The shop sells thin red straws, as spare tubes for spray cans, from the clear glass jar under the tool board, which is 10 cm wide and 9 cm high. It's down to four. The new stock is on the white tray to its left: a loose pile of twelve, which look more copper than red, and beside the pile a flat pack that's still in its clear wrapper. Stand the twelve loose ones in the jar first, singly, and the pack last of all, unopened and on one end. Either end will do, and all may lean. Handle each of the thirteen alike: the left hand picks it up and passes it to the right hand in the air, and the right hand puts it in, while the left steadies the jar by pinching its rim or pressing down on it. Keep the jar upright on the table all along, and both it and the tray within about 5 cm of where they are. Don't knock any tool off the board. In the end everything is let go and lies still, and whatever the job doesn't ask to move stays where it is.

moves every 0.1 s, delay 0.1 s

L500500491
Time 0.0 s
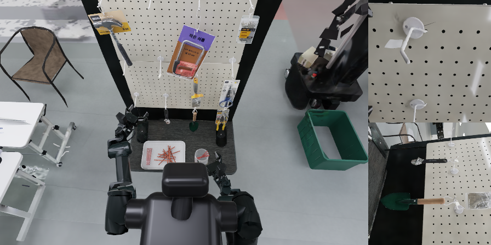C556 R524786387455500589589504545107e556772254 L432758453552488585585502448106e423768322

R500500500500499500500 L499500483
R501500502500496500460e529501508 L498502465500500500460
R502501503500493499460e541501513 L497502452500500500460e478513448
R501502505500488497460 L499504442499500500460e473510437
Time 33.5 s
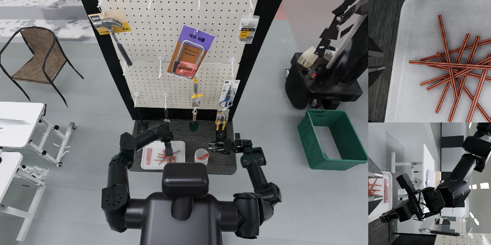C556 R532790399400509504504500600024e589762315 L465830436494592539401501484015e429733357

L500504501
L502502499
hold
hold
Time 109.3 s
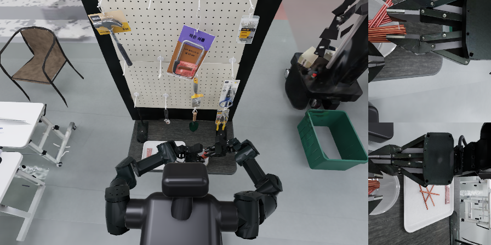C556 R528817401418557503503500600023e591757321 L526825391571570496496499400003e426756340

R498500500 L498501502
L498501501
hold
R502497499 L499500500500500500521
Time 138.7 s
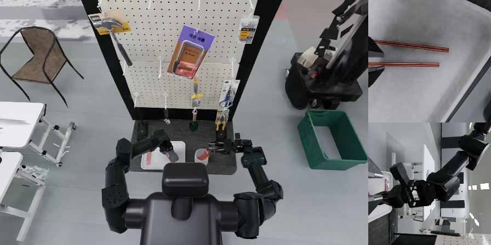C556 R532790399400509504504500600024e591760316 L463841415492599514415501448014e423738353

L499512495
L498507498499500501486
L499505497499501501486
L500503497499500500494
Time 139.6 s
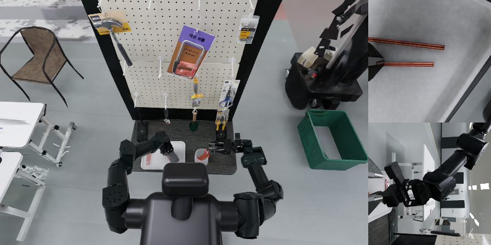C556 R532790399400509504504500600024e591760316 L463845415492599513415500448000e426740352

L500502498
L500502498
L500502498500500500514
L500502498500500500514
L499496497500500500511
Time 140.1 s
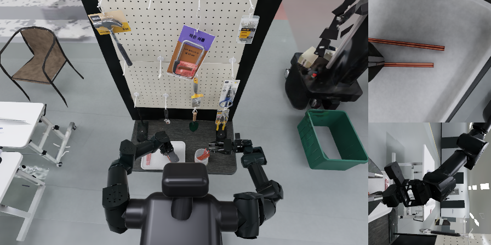C556 R532790399400509504504500600024e591760316 L464845415492599514415500448002e427740352

L498491497
L495482505
L494474512
L491477518
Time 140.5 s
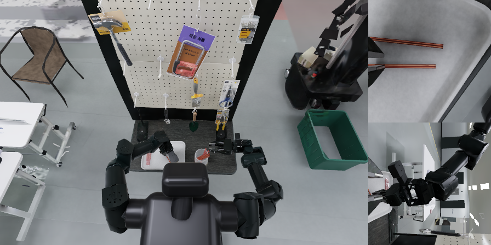C556 R532790399400509504504500600024e591760316 L463841414492599513415500448013e423738353

L490484520
L492491515
L497495508
L500497503
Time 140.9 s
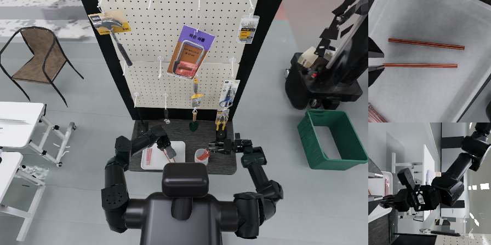C556 R532790399400509504504500600024e591760316 L459836420492599513415500448013e423735354

L500498502
L500498502
L500498502
L500498502
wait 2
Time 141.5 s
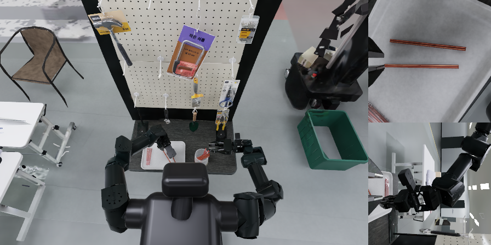C556 R532790399400509504504500600024e591760316 L459835420492599513415500448013e423735354

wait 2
L502503495
L503506490
L505513482
L505519478
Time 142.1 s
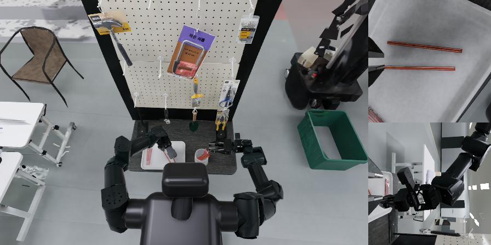C556 R532790399400509504504500600024e591760316 L461836419492599514415501447013e422736354

L504521480
L501521486
L500516492
L499513496
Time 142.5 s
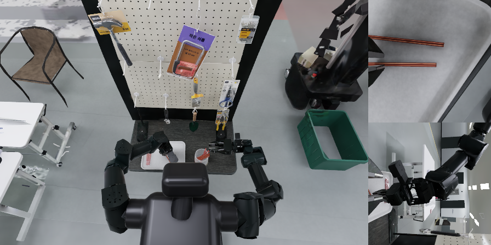C556 R532790399400509504504500600024e591760316 L463843413493599514415501448013e422739352

L499508498499500501487
L499505497499500501487
L499503497500500500494
L498502497
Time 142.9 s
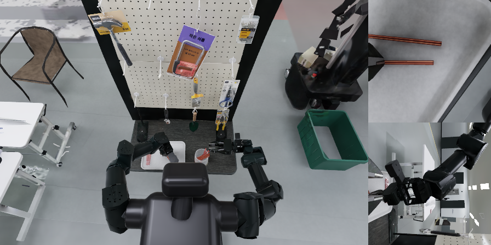C556 R532790399400509504504500600024e591760316 L463845413492599514415501448000e424740352

L498502497
L498502498
L498502498
L499502498
L499502498
L499502498
L499501498499500501514
L499501498499500501514
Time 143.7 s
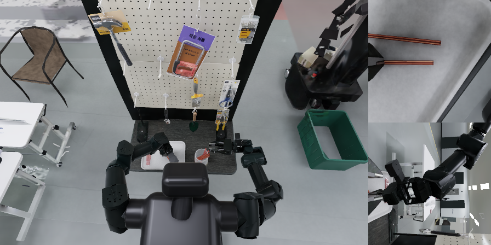C556 R532790399400509504504500600024e591760316 L463845413492599514415501448001e423740352

L499496499500500500512
L500489500
L497479507
L496472514
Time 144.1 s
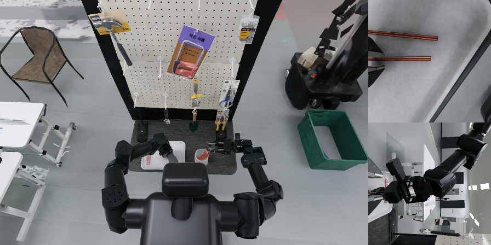C556 R532790399400509504504500600024e591760316 L462843411492599513415499448013e421739352

L493476519
L491483521
L493490516
L498493510
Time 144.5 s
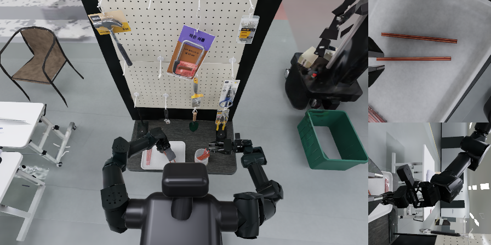C556 R532790399400509504504500600024e591760316 L459837416492599513415500448013e420736353

L502495504
L502496504
L502496503
L502496503
L502496503
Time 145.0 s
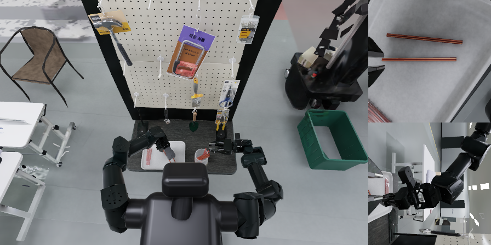C556 R532790399400509504504500600024e591760316 L458836418492599513415500448013e420735353

L501498503
hold
hold
hold
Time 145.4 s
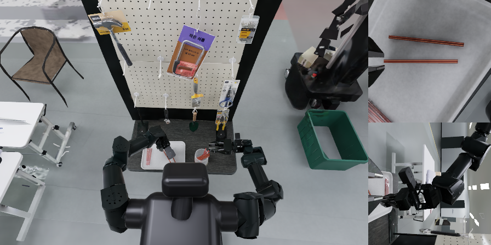C556 R532790399400509504504500600024e591760316 L458835419492599514415500447013e420735354

hold
L503503496
L505506492
L508513485
L509519481
L507522483
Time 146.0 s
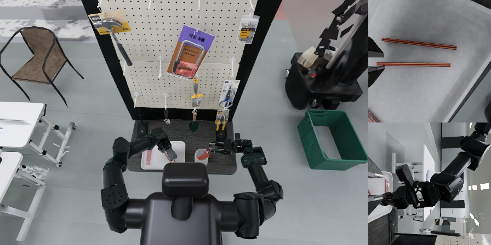C556 R532790399400509504504500600024e591760316 L461837416492599514415501447013e420736353

L505522488
L501517494
L499513496
L499508498499500501492
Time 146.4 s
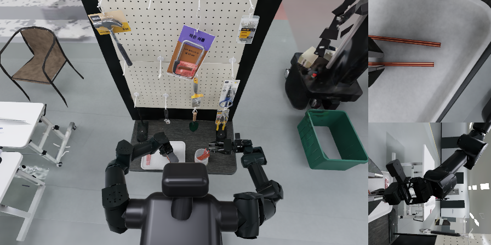C556 R532790399400509504504500600024e591760316 L463844413492599514415501447013e423740352

L499505497499500501492
L499503498500500500495
L498502497
L498502497
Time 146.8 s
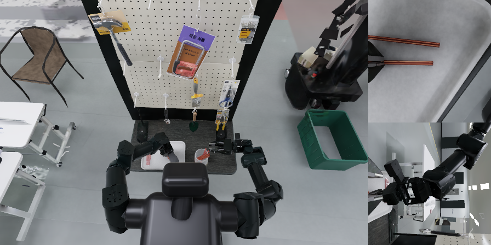C556 R532790399400509504504500600024e591760316 L463845413492599514415501447003e424740352

L498503498
L498502498
L498502498
L498502498
L498502498
L498493498
L499485498
L501477502
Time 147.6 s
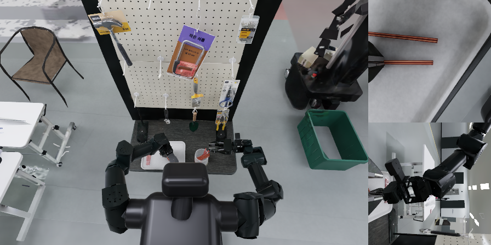C556 R532790399400509504504500600024e591760316 L463845411492599513415500447003e423740351

L502474505
L501483505
L502492504
L502496502
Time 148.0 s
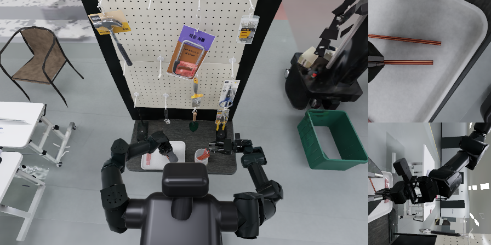C556 R532790399400509504504500600024e591760316 L462838411492599513415500448003e418737352

L502496502
L501497503
L501497503
L501497502
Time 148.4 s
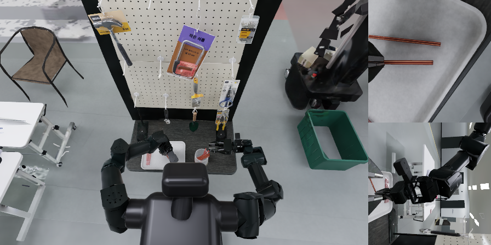C556 R532790399400509504504500600024e591760316 L463837412492599513415500447003e418737352

L501498502
hold
hold
hold
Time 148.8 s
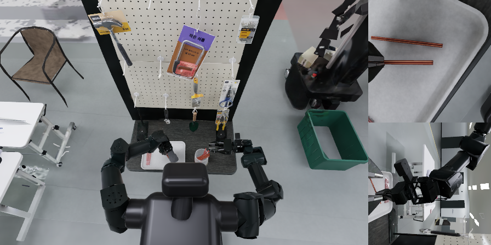C556 R532790399400509504504500600024e591760316 L463837412492599514415500447003e418736352

hold
L508491497
L514482495
R499500500 L531462490495493496500
L542446486490486493500
R490495500499500496500 L551438487487477486500
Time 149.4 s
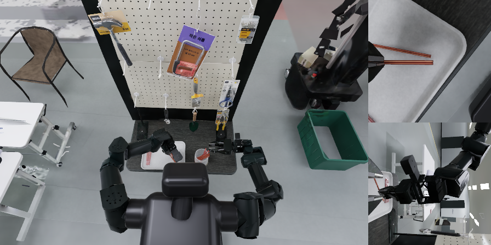C556 R532790399400509504504500600024e591760316 L471826408493600507420499441003e417734353

R481491501499500492500 L552438486483469480500
R473485500500499489500 L543449488483467476500
R468484500500499488500 L533460490485466474500
R466481500501499488500 L516481493489466473500e476529474
